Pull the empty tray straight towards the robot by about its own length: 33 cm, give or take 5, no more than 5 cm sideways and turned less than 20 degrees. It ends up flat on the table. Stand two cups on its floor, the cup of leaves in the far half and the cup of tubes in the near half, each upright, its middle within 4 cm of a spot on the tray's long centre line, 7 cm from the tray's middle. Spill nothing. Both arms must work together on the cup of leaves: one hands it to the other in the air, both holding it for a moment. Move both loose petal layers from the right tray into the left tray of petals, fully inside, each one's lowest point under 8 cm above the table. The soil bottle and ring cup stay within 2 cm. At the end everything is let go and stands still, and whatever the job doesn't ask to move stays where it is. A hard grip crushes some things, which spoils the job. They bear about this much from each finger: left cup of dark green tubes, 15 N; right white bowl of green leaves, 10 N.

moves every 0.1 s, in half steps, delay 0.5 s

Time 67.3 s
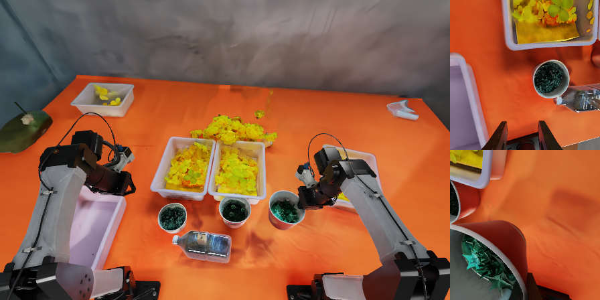C549 R567663329477597509596521517006 L428650336525593526596480478033

R427490529504510498500 L557490527498496502500
R427492529504510498500 L559492527498496502500
R427494527504510498500 L559492527500496502500
R427496527504510498500 L559492529500498502500
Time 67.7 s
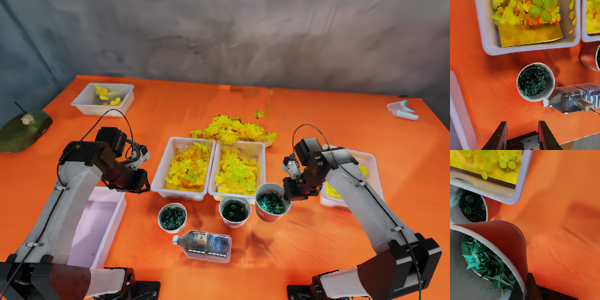C549 R555660334478597508596520519006 L439650338526594522595479476033

R427496525506508498500 L559492529
R427498525506508498500 L561494527500498504500
R425498524506508498500 L563494525
R427500523506508498500 L559496523500496502500
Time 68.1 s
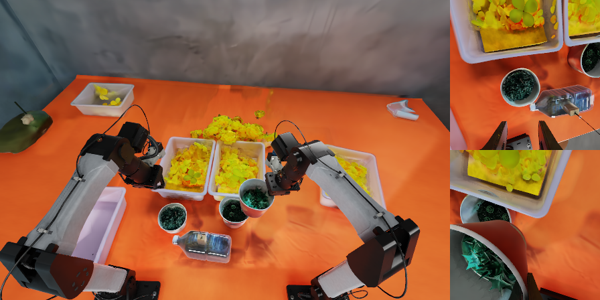C549 R541659338478597508596520518006 L450649340527594519594478474033

R451498518504508498500 L537498520
R459498516504508500500 L533500518502494502500
R463496516506506500500 L533498516504496504500
R461496514506504498500 L535498516504496504500
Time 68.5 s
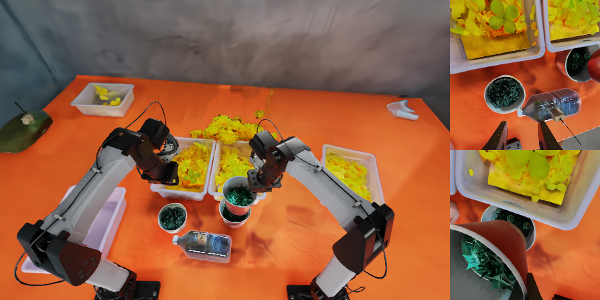C549 R527660341480598508597519518006 L462649342528595516593477471033

R468498509 L527500517504496504500
R476500509504504498500 L521500517504494502500
R482498509 L519500515506496502500
R484496509 L517500515506496502500
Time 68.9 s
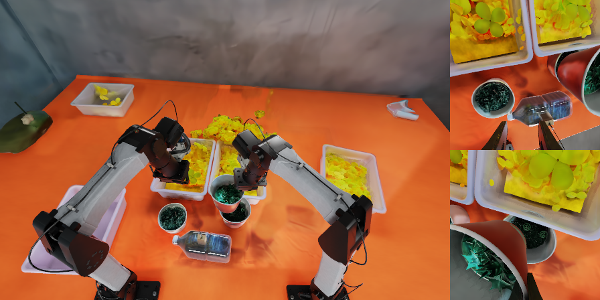C549 R518661343480598509597518517006 L470649343528595515593477472033

R484498509 L517500513504496504500
R484498509 L515502513502496504500
R484498507 L515502515504498504500
R486498507 L513500513504498504500
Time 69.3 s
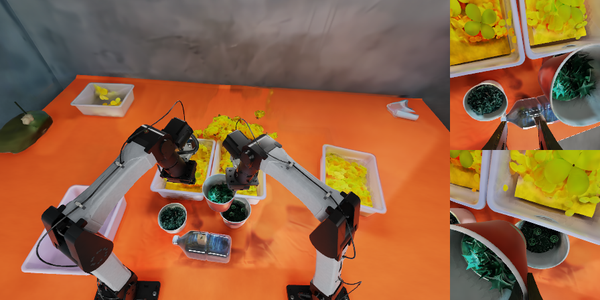C549 R512661344480598509597518516006 L474650344528595515593477472033

R492498506 L509498514504498504500
R498496506 L507498516506496502500
R502496506 L503498516504496504500
R502496506 L501498514504498504500
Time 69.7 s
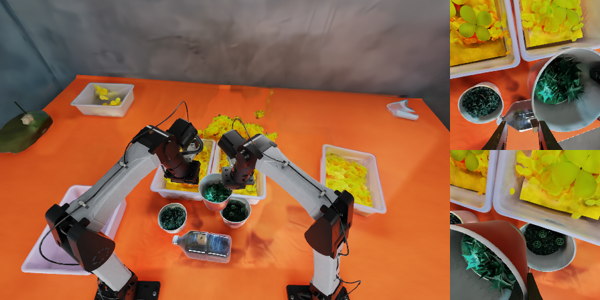C549 R508661344480598509597518516006 L477650344528595515593477472033

R502496506 L501500512
R502496506 L501500512
R502498504 L500500510
L500500506
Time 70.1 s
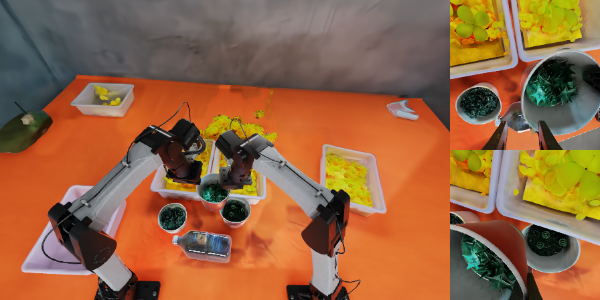C549 R507661344480598509597518516006 L478650344528595515593477472033

hold
hold
hold
hold
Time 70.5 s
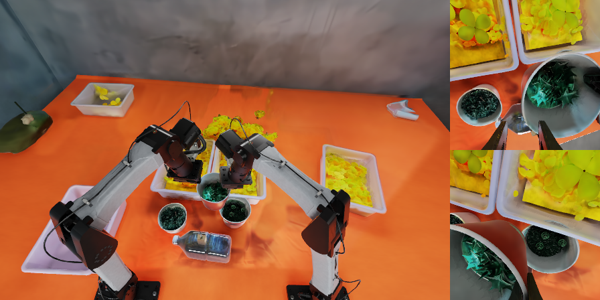C549 R507661345481598510597518516006 L479650345527595516594478472033

L506516504
L510532508
L512544507
L502548496494500504500
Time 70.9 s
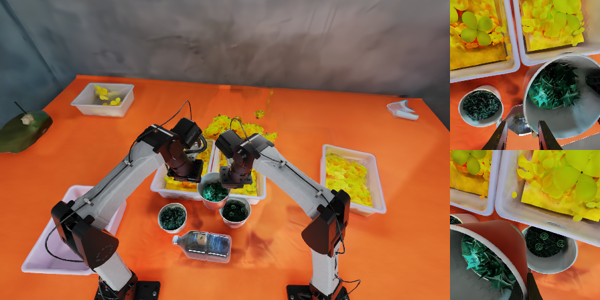C549 R507661345481598511597517515006 L478650345526595517594479472033

L500544496494498504500
L500540496494498502500
L500538496494500502500
L500536494494500502500
L502536494494500502500
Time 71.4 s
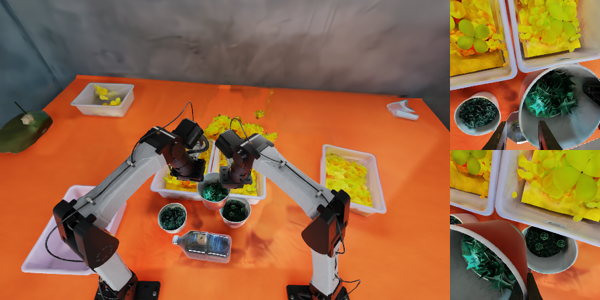C549 R507661345481598511597517515006 L481652348528594520593478472033

L502538494494500504500
L502538494494500504500
L498534494494500504500
L496528492494500504500
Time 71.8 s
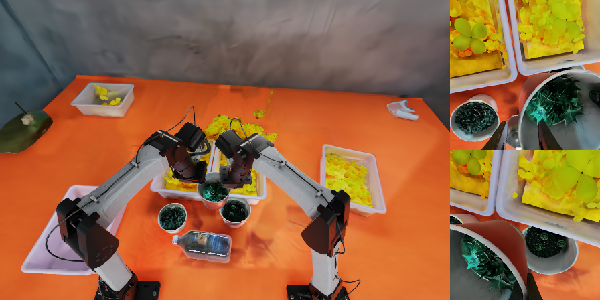C549 R507661345481598511597517515006 L482656348528594520594478472033

L494522492494500504500
L494522492494500502500
L496522492494500502500
L496522492494500502500
